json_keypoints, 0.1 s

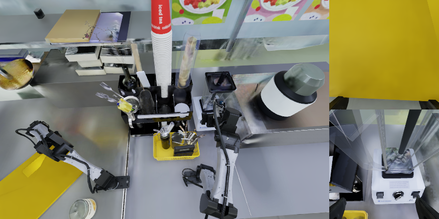R 278 -322 318, 83 -2 -56, -2 -100 1, 92. L 275 660 15, -5 1 -100, 65 76 -3, 91. Camera -85 -48 974, 53 -3 -85, -6 -100 -1
{"right": {"points": [178.6, -319.6, 385.5, 278.9, -266.4, 317.5, 276.5, -378.1, 318.2]}, "left": {"points": [280.3, 658.9, 135.0, 310.7, 702.0, 13.7, 238.9, 617.2, 16.6]}}

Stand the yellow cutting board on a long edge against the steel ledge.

{"right": {"points": [178.6, -319.6, 385.5, 279.0, -266.3, 317.6, 276.5, -378.1, 318.3]}, "left": {"points": [242.0, 690.6, 136.1, 259.6, 743.4, 16.2, 193.3, 654.4, 18.6]}}
